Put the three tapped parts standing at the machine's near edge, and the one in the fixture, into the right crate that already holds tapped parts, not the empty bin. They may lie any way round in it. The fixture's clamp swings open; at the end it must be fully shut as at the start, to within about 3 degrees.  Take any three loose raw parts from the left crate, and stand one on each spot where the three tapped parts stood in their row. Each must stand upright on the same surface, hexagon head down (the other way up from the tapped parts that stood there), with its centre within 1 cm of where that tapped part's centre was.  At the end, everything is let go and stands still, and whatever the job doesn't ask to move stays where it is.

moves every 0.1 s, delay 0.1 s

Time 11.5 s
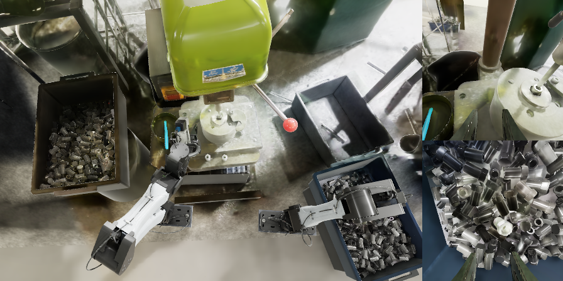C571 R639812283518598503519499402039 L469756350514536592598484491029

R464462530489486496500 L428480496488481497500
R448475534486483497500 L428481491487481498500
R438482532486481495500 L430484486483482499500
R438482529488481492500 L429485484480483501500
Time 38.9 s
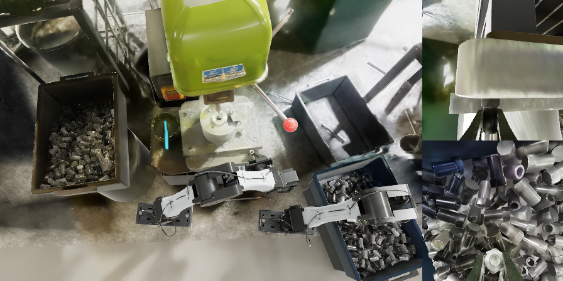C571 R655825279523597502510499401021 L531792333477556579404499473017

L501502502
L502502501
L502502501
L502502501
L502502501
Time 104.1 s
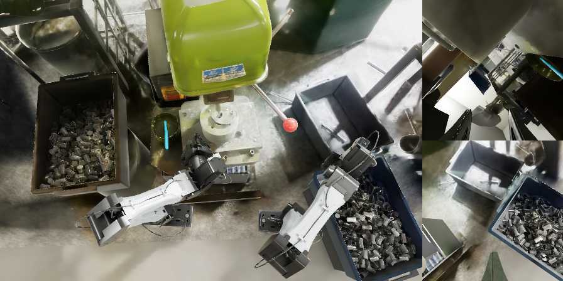C571 R602752314535583543578500437000 L470753341477530593450578462043

L454487515506487459500
L468492509507493466500
L490499504504500477500
L503504501502504486500
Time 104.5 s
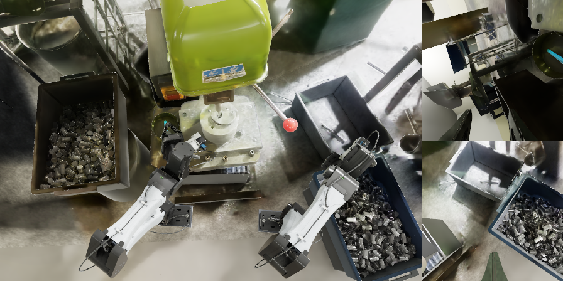C571 R602752314535583543578500437000 L454747345470530591485592464043

L509507500500505492500
L508508499499504495500
L505507499499503496500
L505506499500503497500
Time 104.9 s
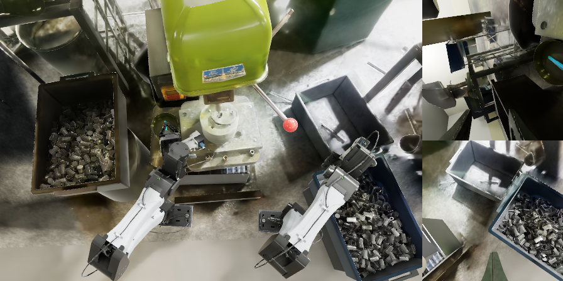C571 R602752314535583543578500437000 L454747346474531592491593466043

L504506499499502498500
L502504500
hold
hold
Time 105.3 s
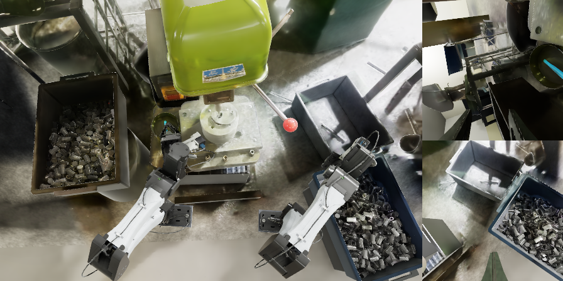C571 R602752314535583543578500437000 L455749345477533592492593465043

hold
hold
hold
R500500500500500500540
R500500500500500500540
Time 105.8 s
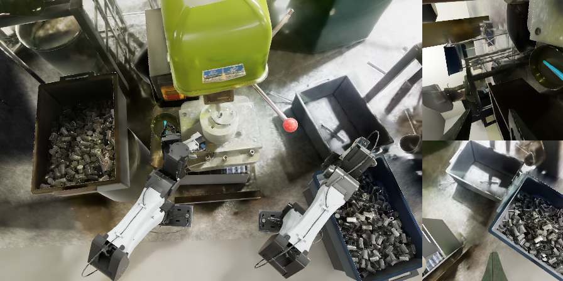C571 R602752314535583543578500437018 L455749345477533592492593465043

R500500500500500500525
R500500500500500500505
hold
hold
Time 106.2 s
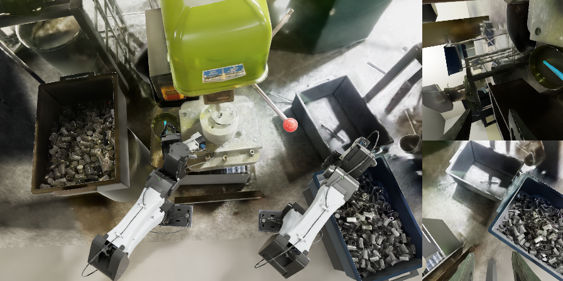C571 R602752314535583543578500437043 L455749345477533592492593465043

hold
hold
hold
hold
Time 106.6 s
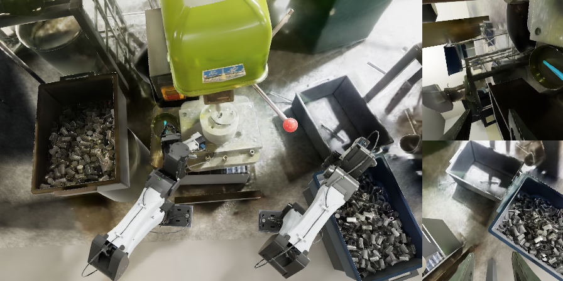C571 R602752314535583543578500437043 L455749345477533592492593465043

hold
hold
hold
hold
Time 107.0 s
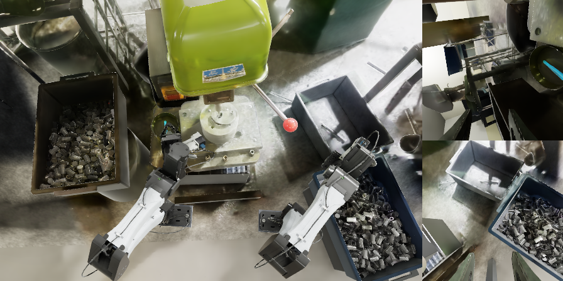C571 R602752314535583543578500437043 L455749345477533592492593465043

hold
hold
hold
hold
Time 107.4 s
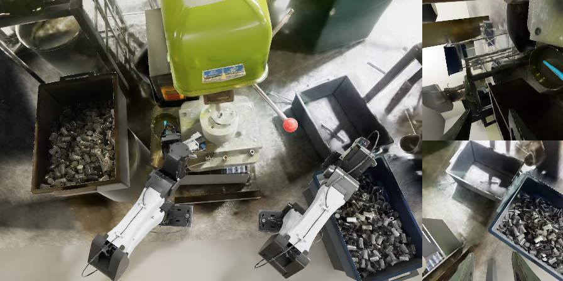C571 R602752314535583543578500437043 L455749345477533592492593465043

done
